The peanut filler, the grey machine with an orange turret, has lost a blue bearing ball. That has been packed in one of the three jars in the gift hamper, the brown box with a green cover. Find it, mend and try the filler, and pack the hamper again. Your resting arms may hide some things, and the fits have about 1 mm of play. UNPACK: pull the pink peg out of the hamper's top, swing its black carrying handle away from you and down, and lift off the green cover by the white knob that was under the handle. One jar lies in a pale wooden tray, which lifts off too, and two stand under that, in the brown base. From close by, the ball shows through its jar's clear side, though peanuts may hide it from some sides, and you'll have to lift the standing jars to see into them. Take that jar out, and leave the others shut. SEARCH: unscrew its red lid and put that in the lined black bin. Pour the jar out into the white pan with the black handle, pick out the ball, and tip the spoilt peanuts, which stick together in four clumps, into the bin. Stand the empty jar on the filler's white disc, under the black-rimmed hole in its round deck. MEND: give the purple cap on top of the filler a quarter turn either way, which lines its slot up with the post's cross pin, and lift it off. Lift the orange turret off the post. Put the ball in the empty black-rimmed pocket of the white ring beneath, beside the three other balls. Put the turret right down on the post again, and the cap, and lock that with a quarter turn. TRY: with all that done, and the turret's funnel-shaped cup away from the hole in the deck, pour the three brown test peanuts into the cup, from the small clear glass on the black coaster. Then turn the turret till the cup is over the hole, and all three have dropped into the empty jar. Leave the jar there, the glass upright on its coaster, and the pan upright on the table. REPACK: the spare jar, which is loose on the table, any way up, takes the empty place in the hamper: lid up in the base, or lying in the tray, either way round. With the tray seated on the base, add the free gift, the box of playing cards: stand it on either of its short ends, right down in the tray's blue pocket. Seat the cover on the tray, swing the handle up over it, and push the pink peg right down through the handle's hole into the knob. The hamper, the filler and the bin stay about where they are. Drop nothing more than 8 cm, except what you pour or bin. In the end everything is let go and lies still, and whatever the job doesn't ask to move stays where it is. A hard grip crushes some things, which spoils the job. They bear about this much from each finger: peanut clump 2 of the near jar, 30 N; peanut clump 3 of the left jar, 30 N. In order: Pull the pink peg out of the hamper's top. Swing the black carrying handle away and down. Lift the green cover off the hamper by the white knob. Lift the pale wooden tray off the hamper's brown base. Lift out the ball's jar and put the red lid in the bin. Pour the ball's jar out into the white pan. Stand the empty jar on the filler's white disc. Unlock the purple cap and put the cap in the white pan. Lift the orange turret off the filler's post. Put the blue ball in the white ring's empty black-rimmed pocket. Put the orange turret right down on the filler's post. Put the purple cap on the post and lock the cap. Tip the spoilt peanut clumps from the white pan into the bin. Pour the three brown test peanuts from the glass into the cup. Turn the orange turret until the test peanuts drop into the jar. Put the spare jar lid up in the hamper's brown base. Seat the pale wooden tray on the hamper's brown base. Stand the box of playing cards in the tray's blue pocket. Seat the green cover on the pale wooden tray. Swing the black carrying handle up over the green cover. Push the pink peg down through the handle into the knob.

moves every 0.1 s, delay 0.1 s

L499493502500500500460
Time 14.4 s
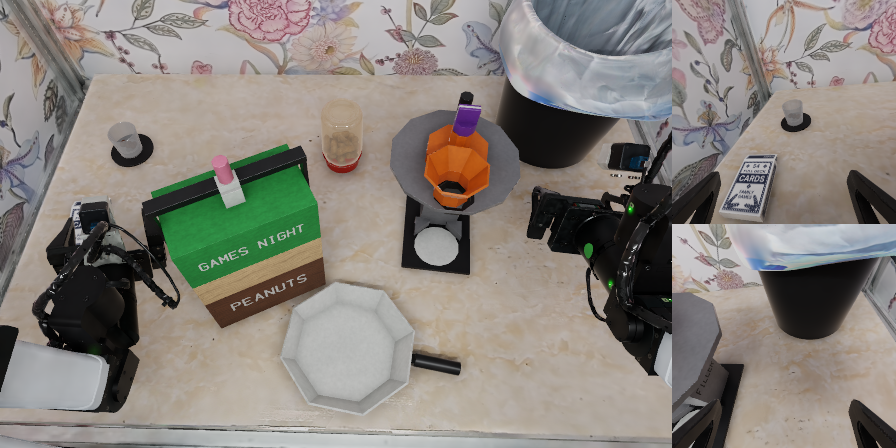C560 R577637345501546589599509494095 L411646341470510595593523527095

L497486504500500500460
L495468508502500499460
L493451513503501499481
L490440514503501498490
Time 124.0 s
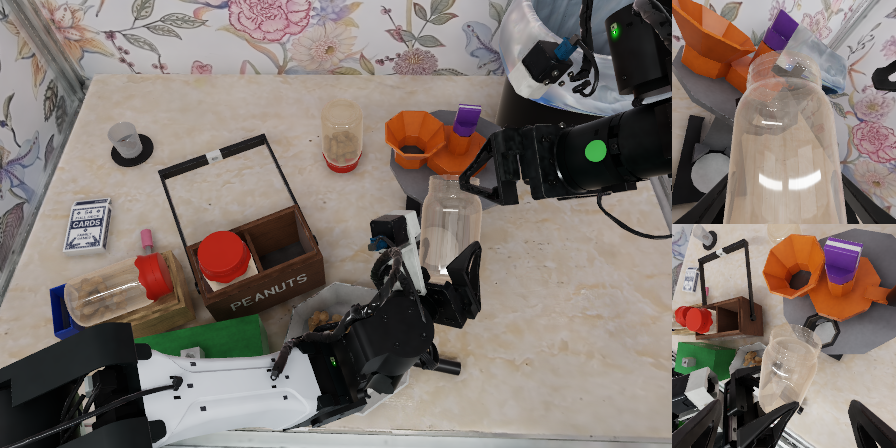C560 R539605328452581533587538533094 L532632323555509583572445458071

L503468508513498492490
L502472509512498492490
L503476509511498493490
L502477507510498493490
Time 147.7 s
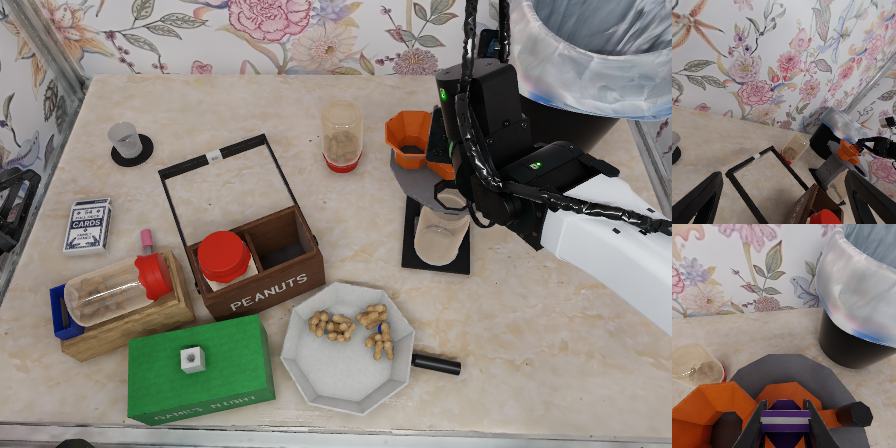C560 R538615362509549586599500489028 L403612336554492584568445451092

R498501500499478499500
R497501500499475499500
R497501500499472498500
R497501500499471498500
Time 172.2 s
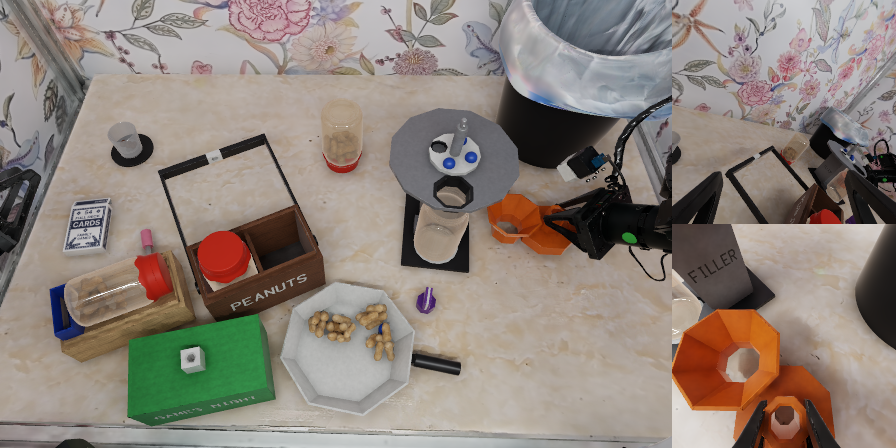C560 R579660351450569553573501568028 L403612336554492584568445451092

R492489525509499505500
R494484519509499505500
R493485516508499505500
R493488512507498505500
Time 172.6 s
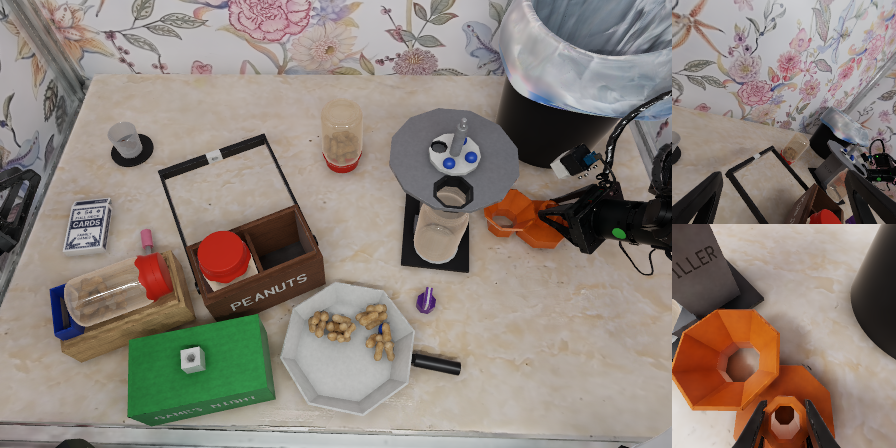C560 R580663355450568555574499568028 L403612336554492584568445451092

R492491510506498505500
R492491507505498505500
R491493505504498505500
R492496504503498505500
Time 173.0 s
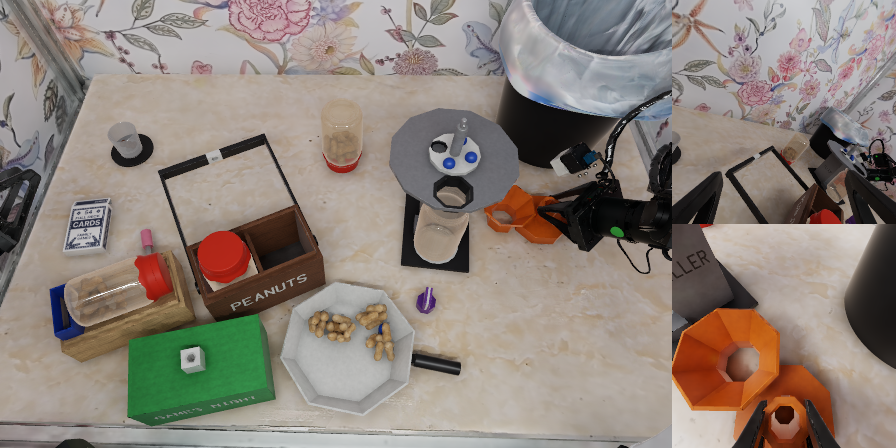C560 R580664357450565557574497567028 L403612336554492584568445451092

R492498504502498504500
R492500503502498504500
R492502502501498504500
R493502501501498504500
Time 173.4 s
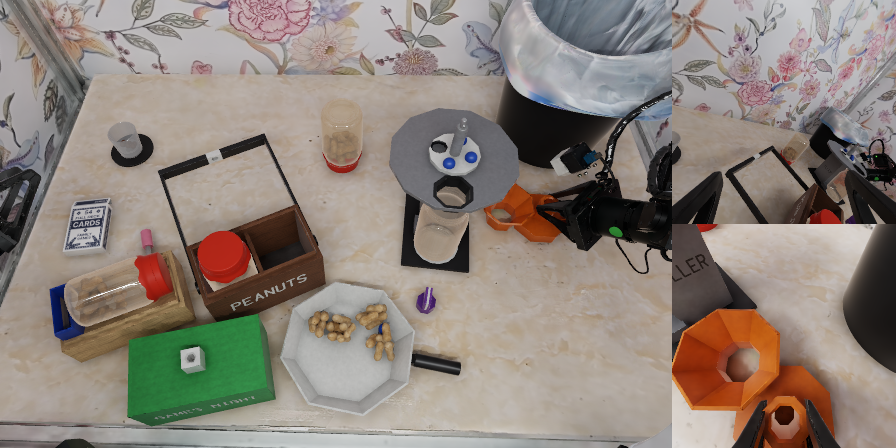C560 R579663358450564558574497567028 L403612336554492584568445451092

R493502501500498503500
R493502500499498503500
R494502499499498503500
R494501499499499503500
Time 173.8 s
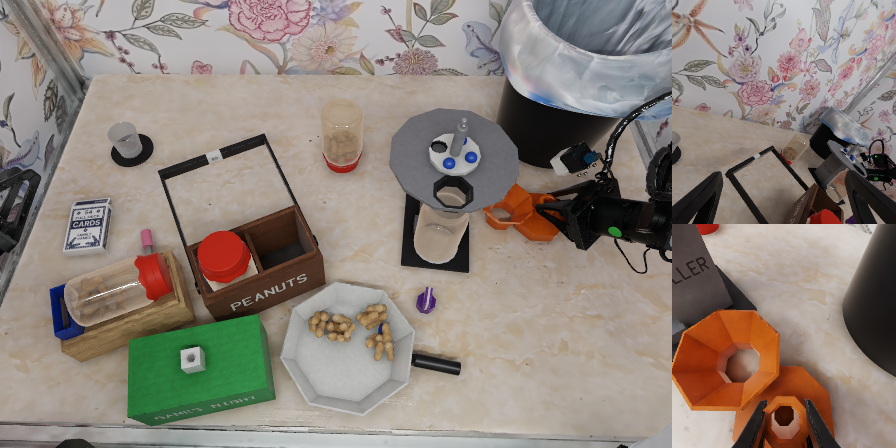C560 R579664358449563559574496568028 L403612336554492584568445451092

R494501499499499503500
R494501499499499503500
R494501499
R495501498
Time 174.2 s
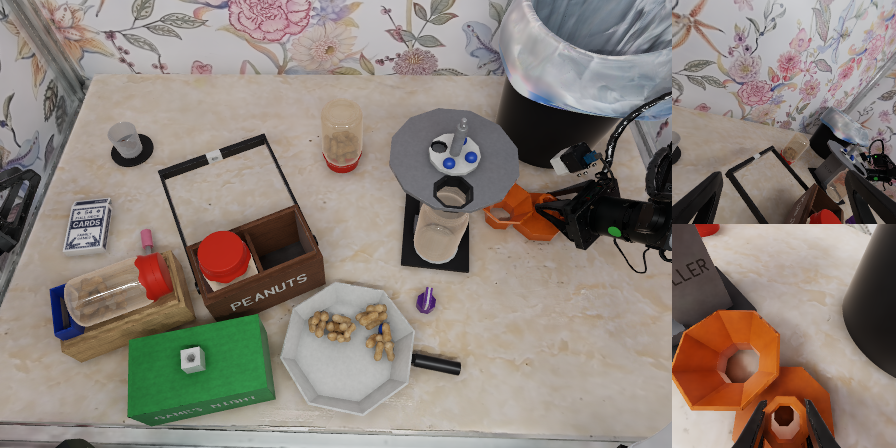C560 R579664359448562559574497568028 L403612336554492584568445451092

R495501498
R496501498
R497501498
R498501497
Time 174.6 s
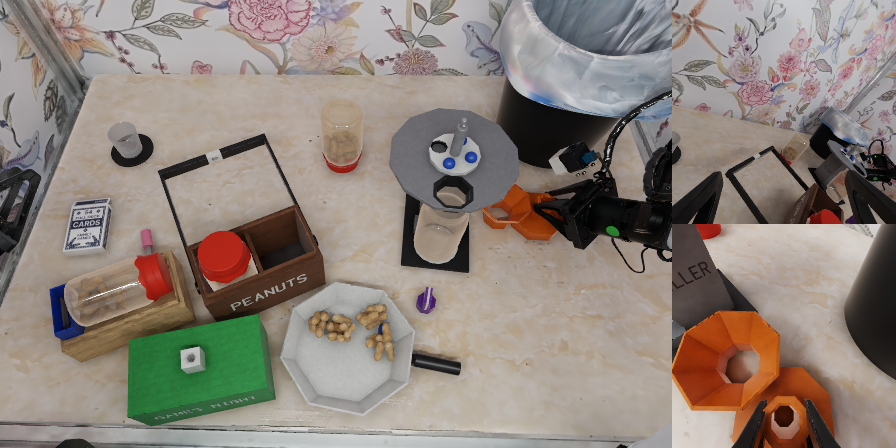C560 R578664359448562559573497568028 L403612336554492584568445451092

R498501497
R499501497
R499501498
R499500498
R499500498
R499500498
R499500498
R499500498
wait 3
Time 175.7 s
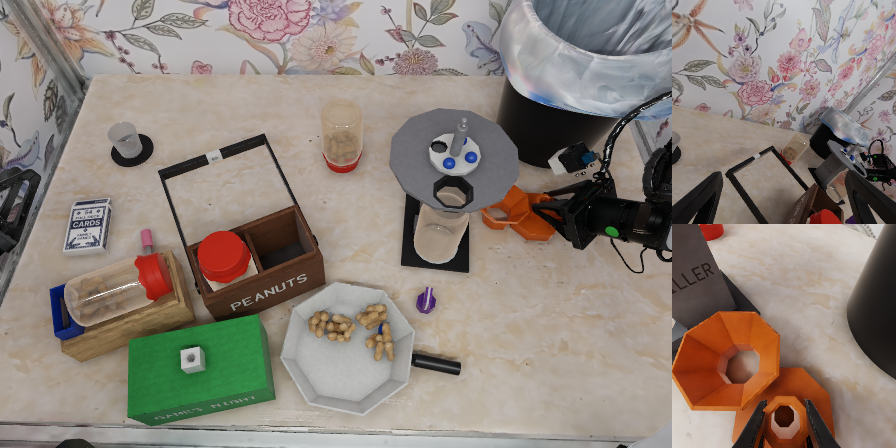C560 R578664359447561559573498568028 L403612336554492584568445451092

R500500499499500499514
R500500499499500499506
R501498502
R505491509505500498500
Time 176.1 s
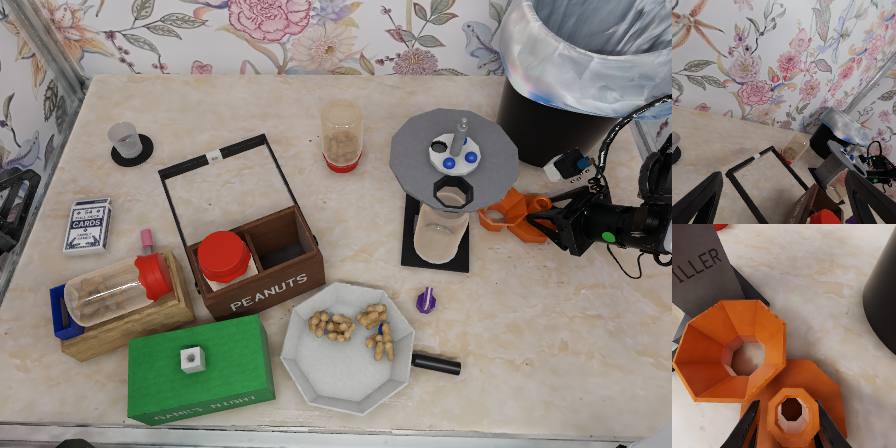C560 R576666356446564554573503569036 L403612336554492584568445451092

R506490510506500498500
R506490510506500498500
R506490510506500498500
R505491509505501499500
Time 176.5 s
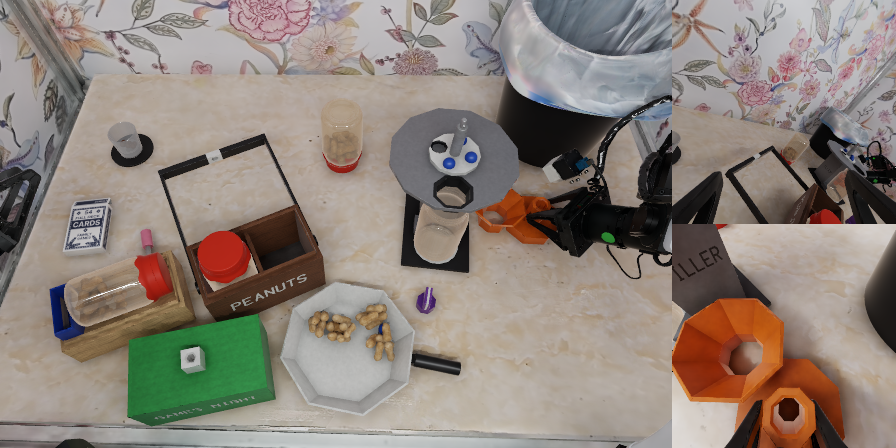C560 R576666356446564554572503569034 L403612336554492584568445451092

R504492508504501499500
R506489502503500499500
R509487495
R515481486
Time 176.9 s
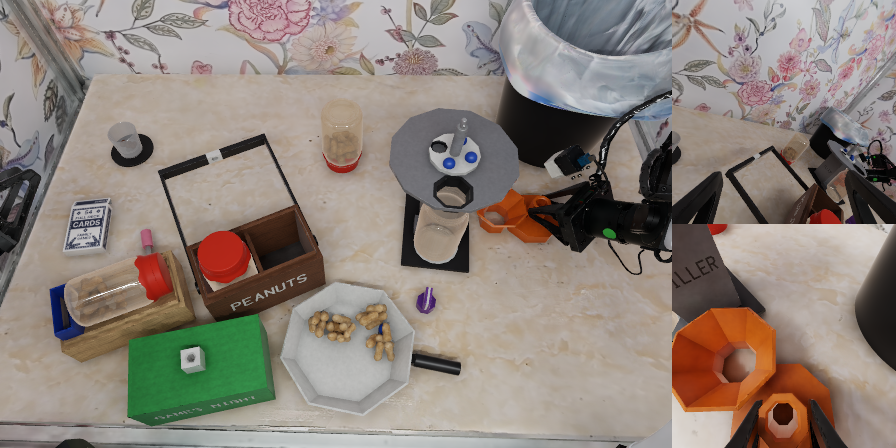C560 R577665358447563557572499569034 L403612336554492584568445451092

R519475478
R517471475
R511471475500499501500
R501475473497498501500
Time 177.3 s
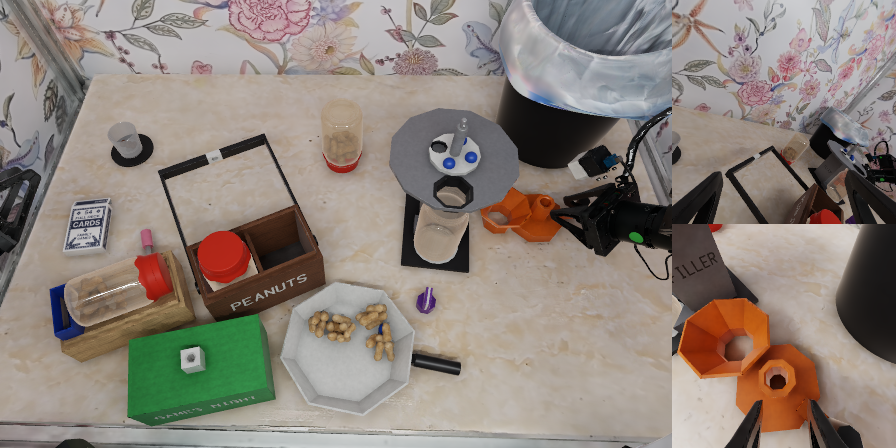C560 R585658353450564559574496567034 L403612336554492584568445451092

R495478471495498500500
R486478465493499498517
R480479461491500496517
R481487465491501496510
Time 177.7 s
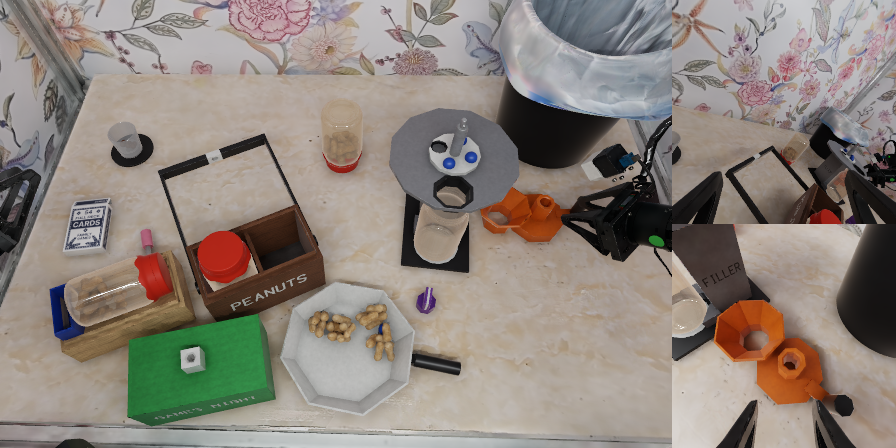C560 R584651347451566557573495568046 L403612336554492584568445451092

R473498463488502496500
R468506462485503496500
R463506459483504495500
R463503460484505494500
